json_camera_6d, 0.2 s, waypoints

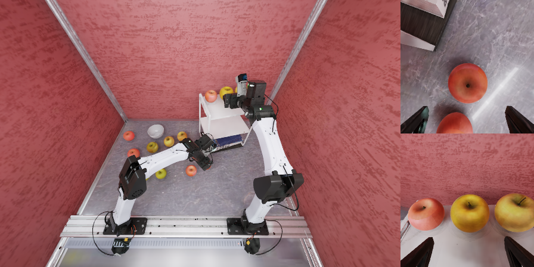R 168 -194 662, -25 -50 83, 97 -18 18, 90. L 21 166 773, 27 43 86, 63 60 -50, 90. Camera 799, 1 -64 -77
{"right": {"position": [0.168, -0.194, 0.662], "rotation": [-0.060, -0.848, -0.526, 0.967, -0.181, 0.182], "gripper": 0.090}, "left": {"position": [0.021, 0.166, 0.773], "rotation": [0.732, -0.673, 0.107, 0.626, 0.601, -0.497], "gripper": 0.090}}

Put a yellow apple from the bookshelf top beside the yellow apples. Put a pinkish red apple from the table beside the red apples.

{"right": {"position": [0.158, -0.220, 0.709], "rotation": [-0.077, -0.841, -0.535, 0.964, -0.199, 0.174], "gripper": 0.090}, "left": {"position": [0.030, 0.190, 0.818], "rotation": [0.731, -0.674, 0.106, 0.626, 0.601, -0.497], "gripper": 0.091}}
